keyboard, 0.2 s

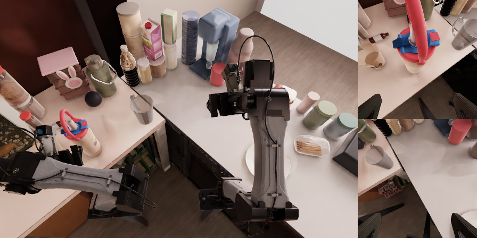R 141 555 392, -28 80 53, 95 17 25, 92. L -372 639 260, -8 69 72, 98 -7 17, 92. Camera 900, 0 86 52, 100 0 0

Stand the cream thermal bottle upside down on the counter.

R> a10 r4 s5 i1 q2 j2 L> a10 f26 s3 i4 j1
